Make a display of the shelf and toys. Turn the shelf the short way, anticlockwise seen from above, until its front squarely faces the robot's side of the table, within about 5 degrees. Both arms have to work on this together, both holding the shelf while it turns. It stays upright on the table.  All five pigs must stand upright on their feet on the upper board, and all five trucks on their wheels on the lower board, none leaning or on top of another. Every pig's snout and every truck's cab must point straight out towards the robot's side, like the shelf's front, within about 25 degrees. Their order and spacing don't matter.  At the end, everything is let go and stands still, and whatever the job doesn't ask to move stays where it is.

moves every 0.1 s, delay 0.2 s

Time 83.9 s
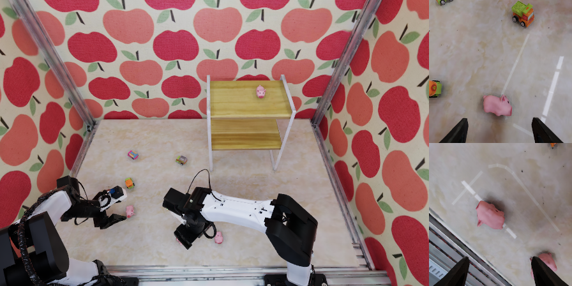C551 R486707312485599495566514574071 L418708337556578529543502410072

R499481514514482530500 L489493498487498530505
R500482513514481530500 L488493499488497531505
R500481512515481530500 L488492501489497531500
R500480511515480530505 L488493502489497532500
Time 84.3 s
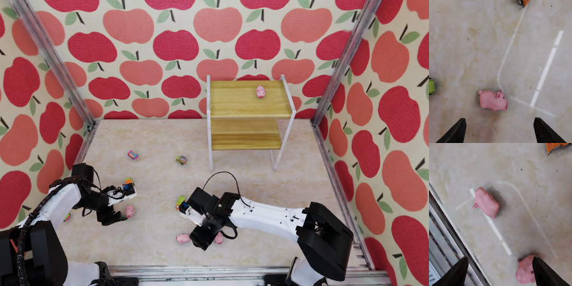C551 R494707313463593498548521585073 L420706336534593514538500407077

R500479510515480530505 L487494502489497532500
R501479510515480530505 L487494503489497532500
R502479508516480530500 L487493503490497532500
R504480507516479530500 L488493504491498532500
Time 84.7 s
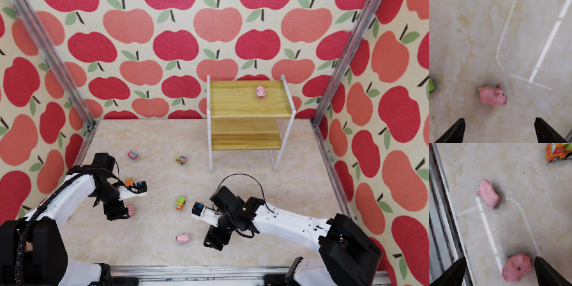C551 R500707314445584497530523593078 L422705337511599502535498406078

R504480506517478531500 L488493503492498532500
R505480505517478531500 L487495503492499532500
R506481503517478530500 L487497502492499533500
R505482502517478529500 L485505502495499526500
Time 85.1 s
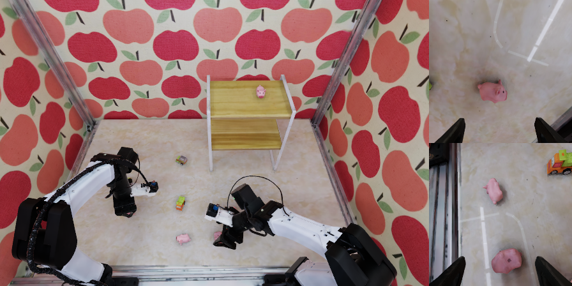C551 R506708316429570493511520597079 L424705338488599490534495406078

R504485501517480527500 L484510501498499520500
R503489500514482523500 L483510502501499514500
R501493499512486518500 L485506502502500511500
R498495499510490514500 L487503503502500509500
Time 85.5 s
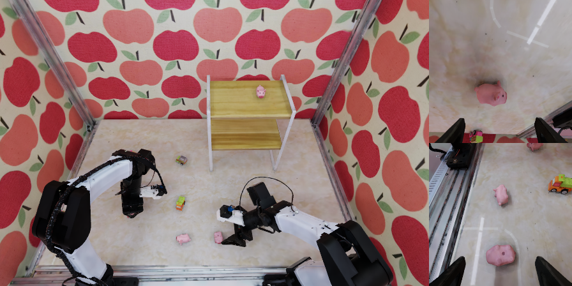C551 R510707317419557488494513599079 L424709338473595484534494406078

R497497499508494511500 L488499504502501508500
R498499501506496509500 L488498504502501508500
R498499503505498508500 L488498503502501508500
R498500505504498507500 L489498503502501508500
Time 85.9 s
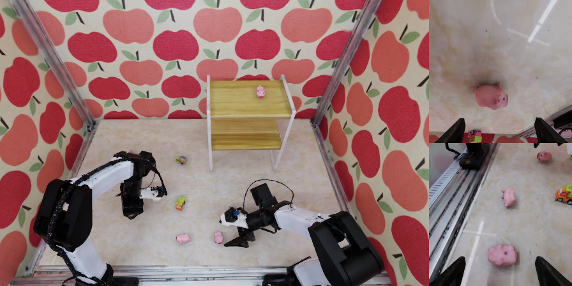C551 R510709315416551483484506598079 L424710338472594484536494407078

R498500504504498507500 L489498503501501508500
R498498504503499507500 L489498502501501508500
R498495503503499507500 L488497502501501508500
R498492503503500506500 L488497503502501508500
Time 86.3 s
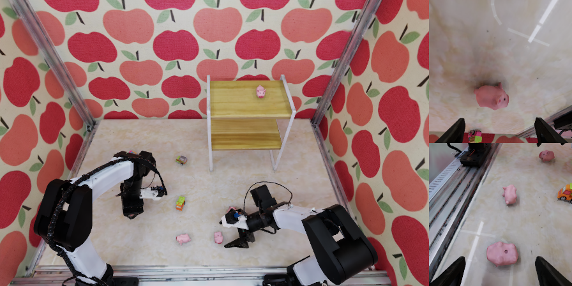C551 R510712316415550482482505598079 L424710338472594484536495407078

R498492503503500506500 L489497503502501508500
R498492503502500505500 L489497502502501508500
R498492503502500505500 L489497502502501508500
R498492503502500505500 L489497502501501508500
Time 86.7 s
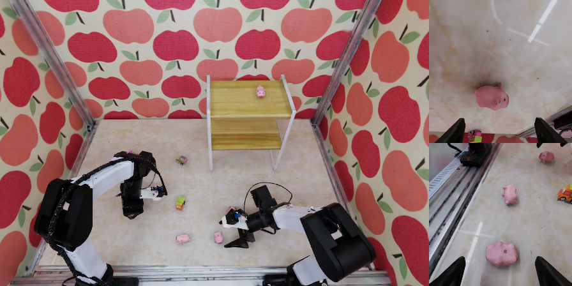C551 R510712316415549483482504598079 L424711338471594484536495407078

R498492503502500505500 L489497502501501508500
R498492503502500505500 L489497502501502508500
R498492503502500505500 L489497502501502508500
R499492503502500505500 L489496502501502507500
R499493502501500504500 L489496502501502507500
R499494501501500503500 L489496502501502507500
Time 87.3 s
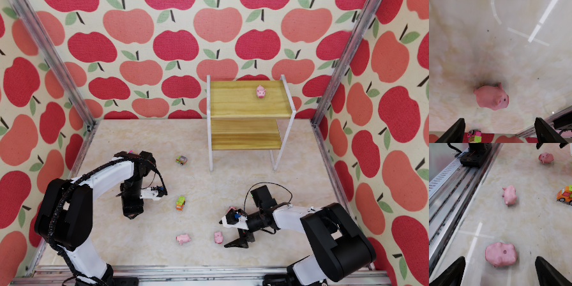C551 R510711316414548483482503598079 L424711338471594483536495407078

R499495500 L489497502501502507500
R499496500 L489497502501502507500
R499496501 L490497502501501507500
R499496501 L491497502501501506500
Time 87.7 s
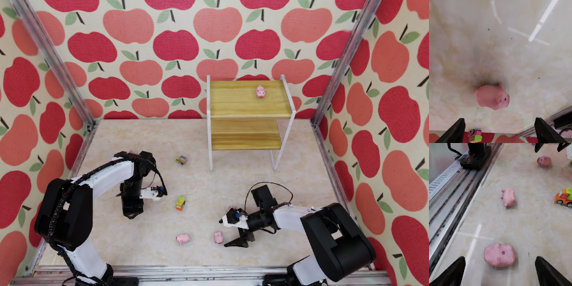C551 R510711316413547483482503598079 L423711338470594484536495407078

R499496501 L491497501501501506500
R499496501 L491497501501501506500
R499496500 L492497501501501506500
R499496500 L492497501501501506500
R500496500 L492497501501501506500
R500496500 L492497501501501506500
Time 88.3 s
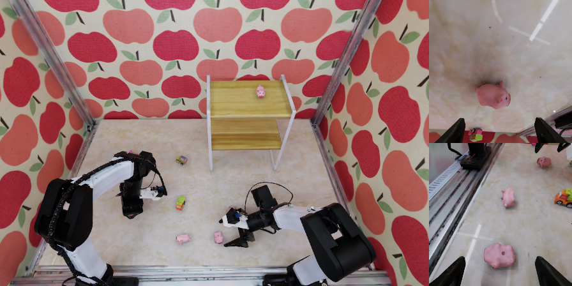C551 R510711316413547483482502598079 L423710338470594484536496407078

R500497500 L492497501501501506500
R500497500 L493498501501501505500
R500497500 L495498500500501503500
R500497500 L497499499
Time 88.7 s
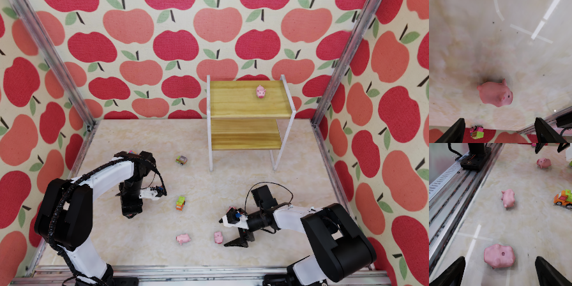C551 R510711316413546483482502598079 L422710339467593485536498407078

R500497500 L498499499
R500497500 L499499499
R500497500 L499499498
R500498500
hold
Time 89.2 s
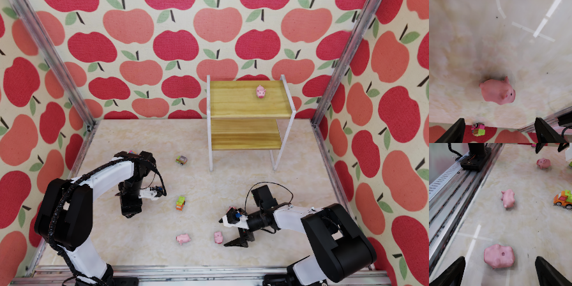C551 R510710316413546483482501598079 L421710339466593486535499406078

hold
hold
hold
R496509499500501500495 L499509500499507501495
R491518498500501500495 L499518502500514500495
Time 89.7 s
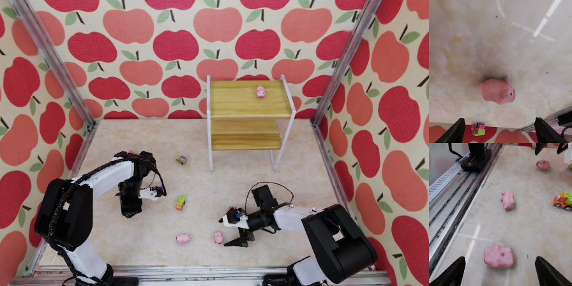C551 R510710316413546483482501598079 L421710339465593485535498406078

R487524498500501500491 L499526503500516500491
R485525501500501500491 L499528507502516499493
R485520506503502500493 L500525512504512499495
R486517509505503500500 L500524512504508499500
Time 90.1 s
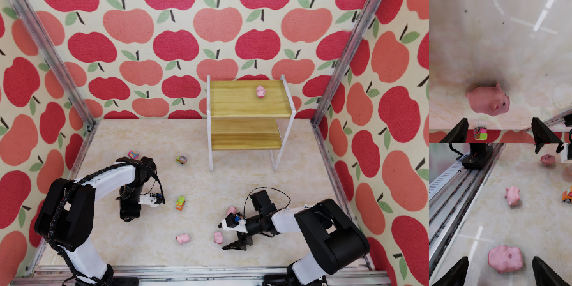C551 R508715314412545482482504598071 L420715336463592485526495404070

R490511509505503499500 L501516512504505498500
R493507510505503499500 L502510510503503498500
R496504510504503498495 L502504509503502499495
R497505507503502497495 L501503507502501499495
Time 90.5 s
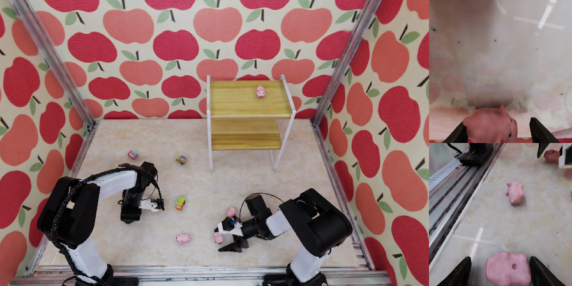C551 R505719314411543482482503598067 L419721337462592489519496402067

R498506505502502497491 L501503506502501499491
R499506504502501497491 L501503506502501499491
R499506504502501497491 L501503505502501499491
R499506504501501497491 L500503505501501499491
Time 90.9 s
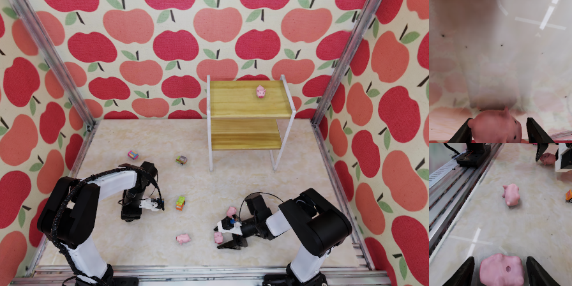C551 R505719314411543483483502598055 L419721338462592490518497402056

R499506504501501497491 L500503504501500499491
R499506504501501497491 L500503504501500499491
R499506504501501497491 L501503504501501499491
R499506504501502497491 L501503504501501499491
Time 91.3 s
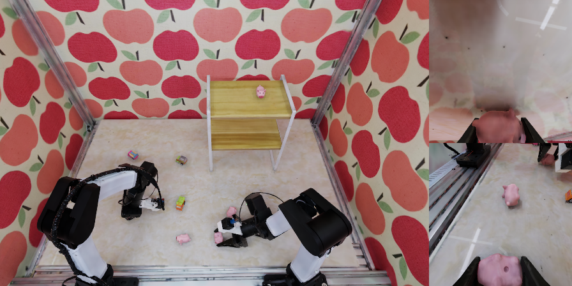C551 R505719314411543483483502598043 L419721338463592491518497402044

R499506504501501497491 L501503504501500499491
R499505504502501497491 L501503504501500499495
R498505503502501497491 L501503504501500499495
R498505504502501497495 L501502504501500499495
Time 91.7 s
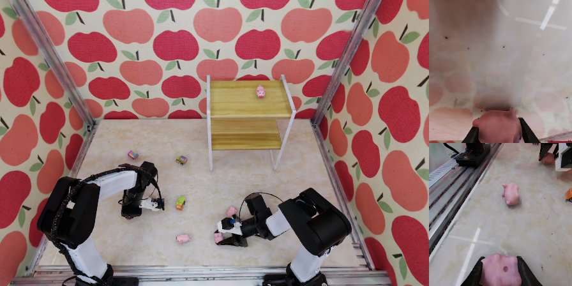C551 R505719314411543483483502598035 L419721338462592491518497402040

R498504503502501498495 L500502504501500499506
R499504504502501498495 L501502504
R499504504501501498506 L501502504
R499495504500503496500 L502489504501501496500
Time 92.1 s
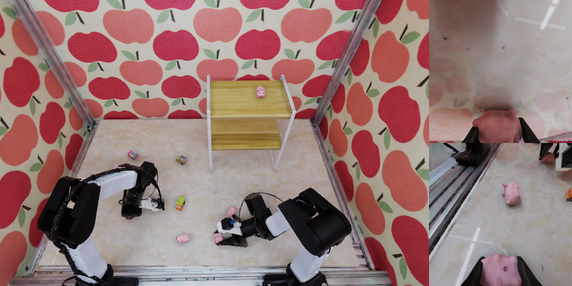C551 R505720314411543484483502598035 L419721338462592490518497402040

R499487504498505494500 L502476504501502493500
R499486504495509488500 L509466508501503486500
R499490504492513484500 L517459512501504479500
R500498504488516480500 L528465516501506474500
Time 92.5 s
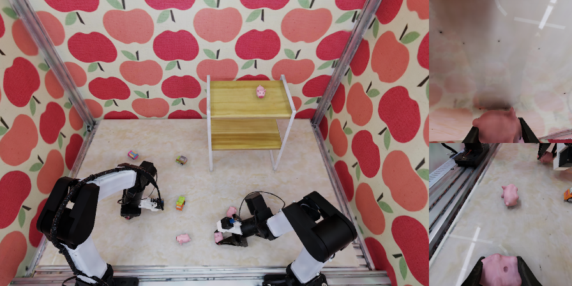C551 R505716314412545486485502599035 L419718338465593490517496402040

R503502505486518478500 L536475515499507472500
R504503507485520477500 L543484515498508470500
R504501508486520477500 L546488518498508469500
R504500507487520477500 L547493520498508469500
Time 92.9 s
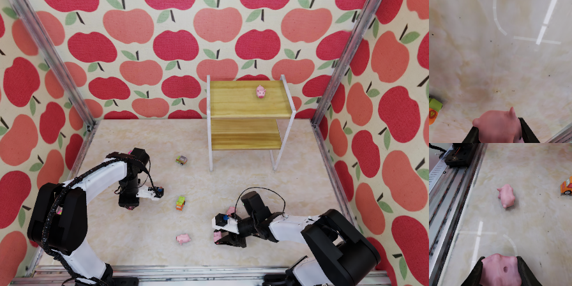C551 R504714314419558490499515599035 L426710344486599493511494401039

R505500507487520477500 L548496520498507469500
R505499507488520477500 L549495521498507468500
R506498507488521477500 L550493523500507467500
R506497506489520477500 L551491526501507466500
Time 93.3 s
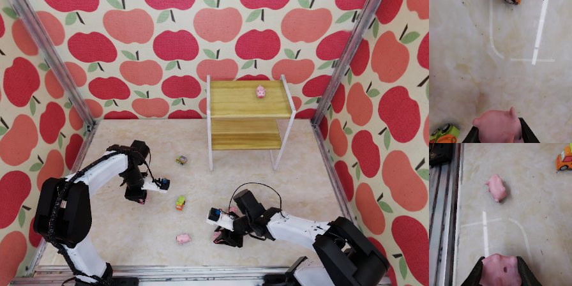C551 R504713314431572493518526595035 L437710349510599489503488401039

R507496506489520478500 L551491526501507466500
R507497505490520477500 L552489528502506466500
R508499504489520477500 L551488528502506466500
R508499503489520477500 L551487527502506465500
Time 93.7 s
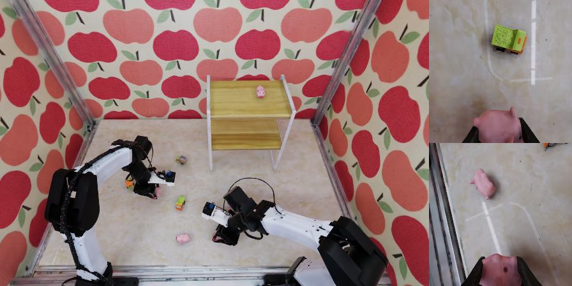C551 R504711314443582494536531588035 L448710354531594485496486401039

R509498504489520477500 L552485528502506464500
R509496504490519477500 L552485527502506464500
R509495503490518477500 L552483527503506464500
R510495501490518477500 L551483526503506464500
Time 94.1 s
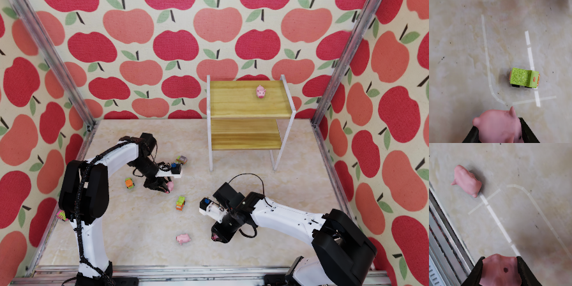C551 R504710315460591491556532576035 L459711361553583482488486402039

R510496500490518477500 L551482526503507463500
R511496499490517476500 L551486525503507463500
R511495498489517476500 L550489523503507464500
R512495498490517477500 L538497516503504471500
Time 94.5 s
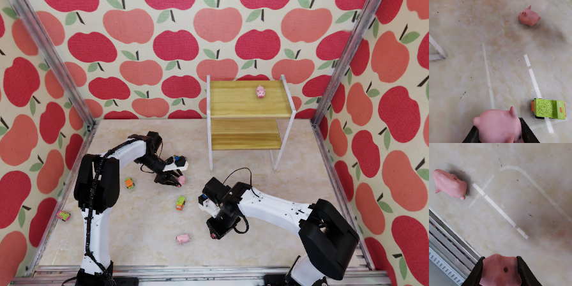C551 R504708315475596485573528562035 L471712368571567478480489403039

R514495497490516478500 L527501511503503479500
R514496496493512481500 L517498508504501484500
R513498495492511481500 L513493507504501487500
R513499495491512479500 L511489506504501488500
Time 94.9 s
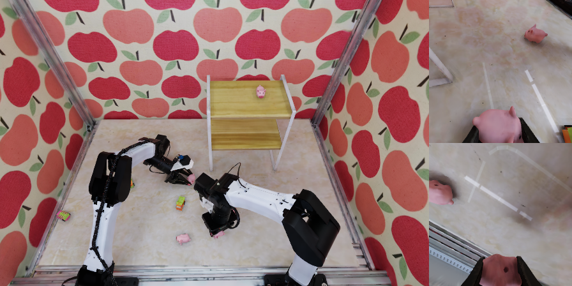C551 R505707315490597476587519545035 L479718372581553475475492403039

R511502496490513478500 L510488504502501489500
R511504496490514477500 L509489503502501490500
R512506496493510482500 L509489503502501490500
R512507496496506487500 L509489503502501490500
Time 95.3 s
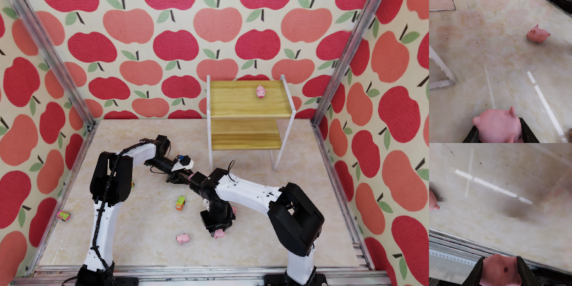C551 R505708315500595468594511533035 L480718373582551476475494403039

R511506497498502491500 L509489504502500490500
R509507497499500493500 L509489503502500490500
R509510497499500493500 L508489503502500491500
R509512497500499494500 L508489502501501491500
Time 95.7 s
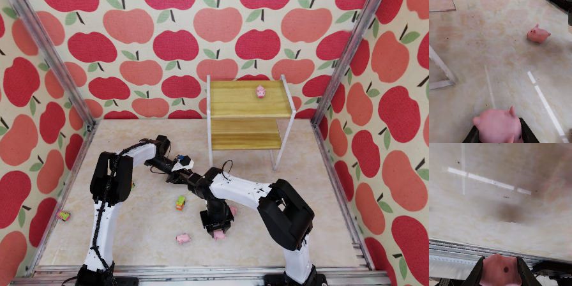C551 R506710314506593464596504526035 L480718373582551476475495403039

R509513498500499494500 L508488502500501491500
R508510499500499494500 L508488502500500491500
R508508499500499494500 L508487502501500491500
R508505499500499495500 L508487503501500491500
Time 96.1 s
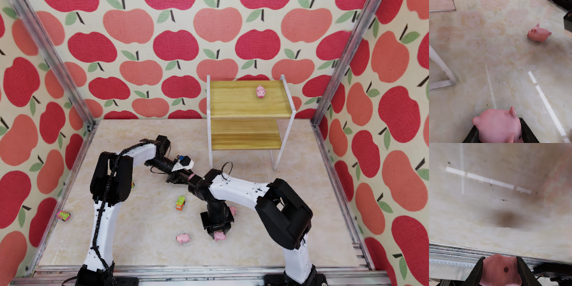C551 R506712314506593463597503526035 L480718373582551476475495403039

R508504499500499495500 L508487502501500491500
R509504498500499495500 L508487502501501491500
R509504498500498494500 L508487502501501491500
R509504498500498494500 L508487502500500491500
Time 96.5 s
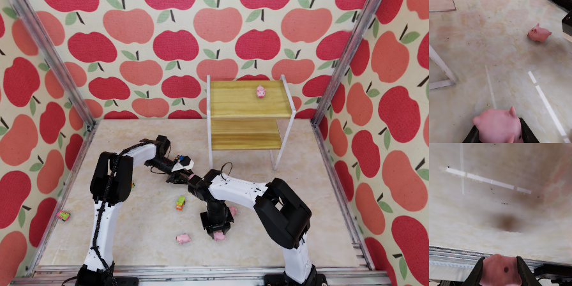C551 R506713314506593464597504525035 L480718373583551476475496403039

R509503498500498494500 L508487502501500491500
R509503498500499495500 L508487502501500491500
R509503498500499494500 L508487502501500491500
R509503498500499494500 L508487502500501491500
R509503498500498495500 L508487501500501491500
R509503498500498495500 L508488501500500492506
R509503498500498495500 L507489502501500492500
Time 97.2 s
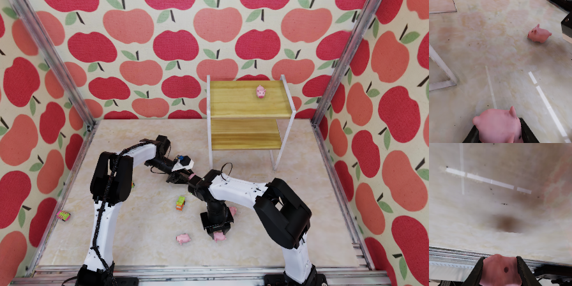C551 R506713314506593464597503525035 L480718373583550476475496403039

R509503498500498494500 L507489502501500493500
R509503498500499494500 L506489501500501493500
R509503498500499495500 L506490501500501493500
R509503498500498495500 L506490500500500493500
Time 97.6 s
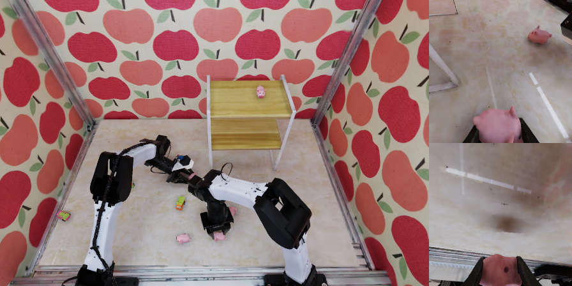C551 R506713314506593464597503525035 L481718373583550477475497403038

R509503498500498495500 L506490501500500493500
R508502498500498495500 L506490501500500493500
R508502498500499494500 L506490501500501493500
R508502498500499494500 L506490501500501493500
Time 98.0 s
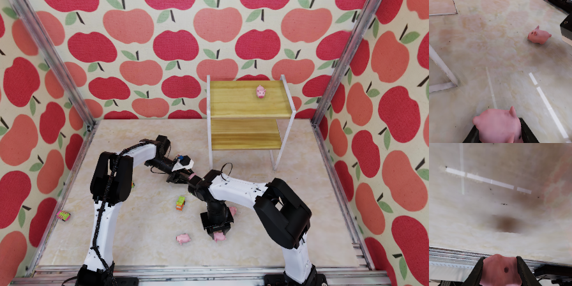C551 R506714314506593464597503525035 L481718373584550477475497403038

R508502499500498495500 L506489501500500493500
R508502499500498495500 L506490502500500493500
R508502499500498495500 L506490502500500493500
R510509498500498495500 L506490502500500493500
R511516498500498495500 L506490502500500493500
R511520498500498494500 L506490502500500493500
R511521498500498495500 L505491502501501494500
R509519500501498495500 L504493502501501496500
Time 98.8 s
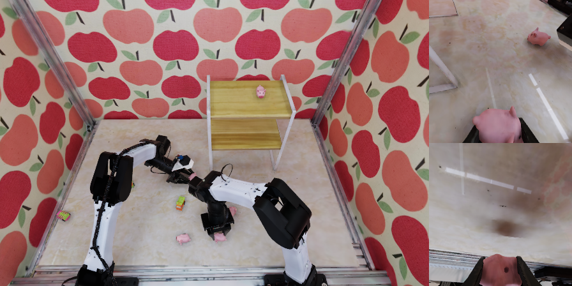C551 R507716314507593463597503525035 L481717373585548476475497403038

R509517500501498496500 L503496502
R508512501501498496500 L502497501
R508509500501498495500
R508506500501498495534 L503506501
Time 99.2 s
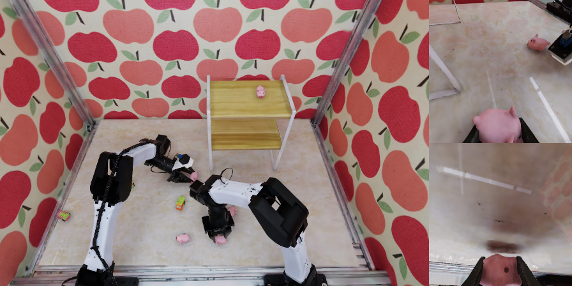C551 R507720313507593463597503525035 L482715374586545476475498403038

R509505500500498495533 L504513501
R510505499500498495520 L504517501
R510504499500498494500 L504518502
R509490501501498495500 L503512501
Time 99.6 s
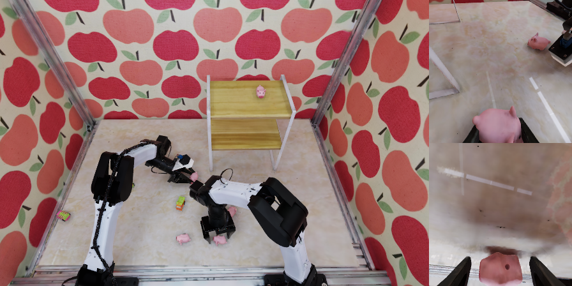C551 R507721314506593464597503525067 L482717374586545476474497403038

R509475504501498495500 L502507501
R508472505501498495500 L501503500
R506468507509498498500 L501502499500500500531
R507469506517497500500 L501502499499500500531
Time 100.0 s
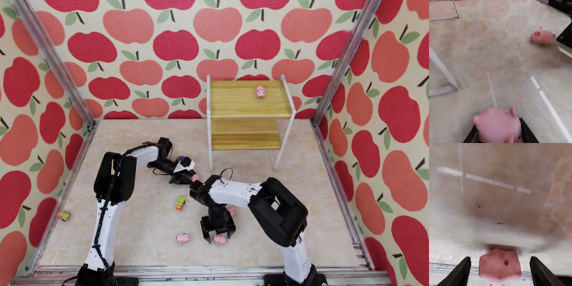C551 R507718314507593463597503525067 L483720374586545476474499403038

R505470504522497501500 L500502498499500500518
R501475503525497502500 L500502498
R494483505525498502500 L493489500
R490489507526500502500 L486476502499499500500
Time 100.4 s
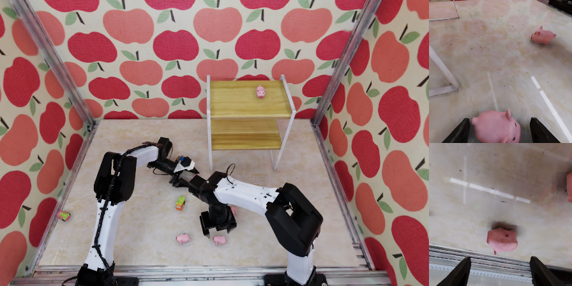C551 R506708315501598479596505528067 L483720374586545476474499403068

R492493509521501501500 L485474503
R490493509523501502506 L488467501499493504500
R486492511525502504506 L492460497499487508500
R482492509529501505505 L504458489499482512500
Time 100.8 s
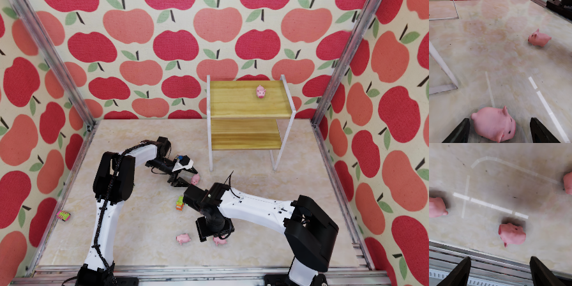C551 R502706313497600496595504530070 L480718374586545476475495403068

R478491509530501507500 L513462490501480516500
R477491512531502508500 L523474490501478517500
R477491514532503509500 L525486492501476518500
R475490515533504510500 L523493495500474519500
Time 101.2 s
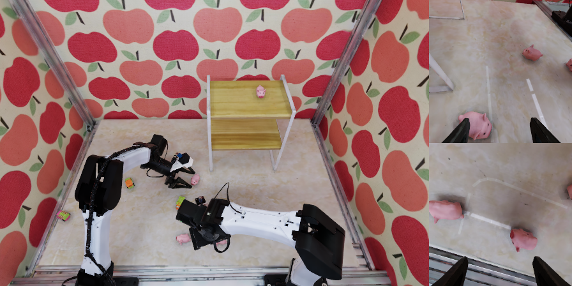C551 R498706311493599514594502534074 L482708366584551484488488401068

R474489515534504511500 L521492500501472519500
R473487515534504512505 L521489502503471518500
R473486516534504512505 L520488500503470518500
R472487515534504512505 L519487499504470517500
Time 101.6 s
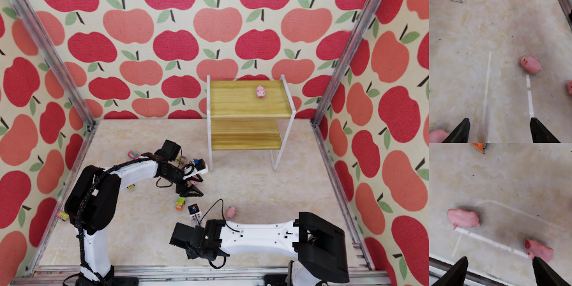C551 R490707309484591539593500537076 L493707356574567494510480402068

R472489515534505512500 L519487499504470517500
R473491513534505512500 L517487499504469517500
R474489513534505513500 L516486499504469517500
R475489512534504514500 L516481500504469516500
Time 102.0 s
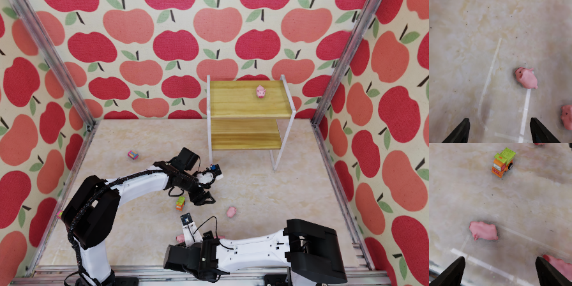C551 R484708309476578557592499539080 L501707350562578503529480406068

R475489511534504514500 L517478502505469516500
R481498511528504512500 L516483500504469516500
R486504511522505510500 L514492497503469518500
R492499510516505509500 L503501502503475515500
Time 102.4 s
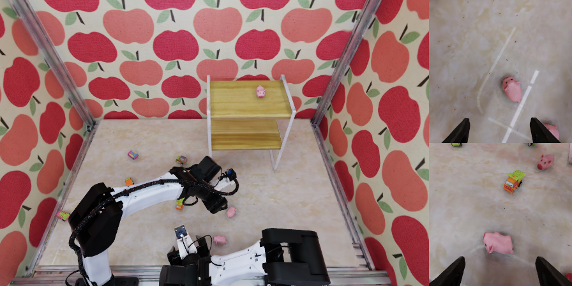C551 R477712309470560574592498540080 L511703343548587513550485415068

R495491509512505508500 L499504503503476515500
R496484507510504507500 L498503504503478513500
R498484506509504505500 L503500506505479512500
R500487505509503503500 L502498505506484509500
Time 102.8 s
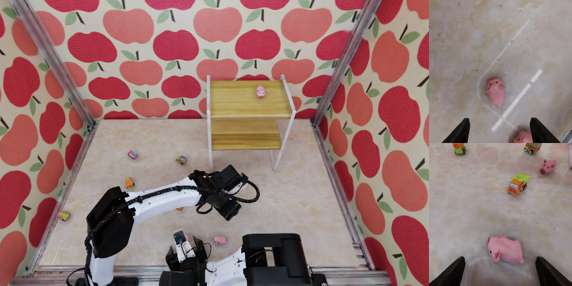C551 R474716310467552579592500539080 L517704338531594517568490428068

R501487505508503502500 L497501507506488507500
R502488505508504502500 L493503512507491505500
R502488505508504502500 L494504515508493503500
R502488505508504502500 L496505516508494503500
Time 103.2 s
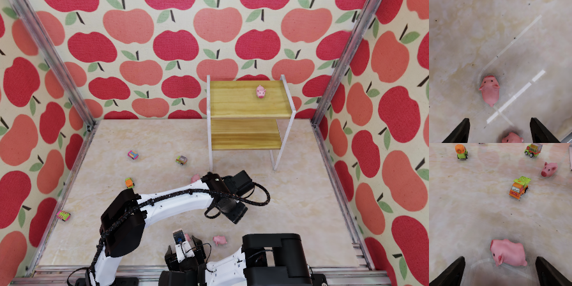C551 R474715310466551579592500539080 L519706334523596517575494434068

R502488505508504502500 L496507516508494502500
R502489505508504502500 L496509515508495502500
R502489505508504502500 L497510515508495502500
R502490504507503502500 L498506515508496502500
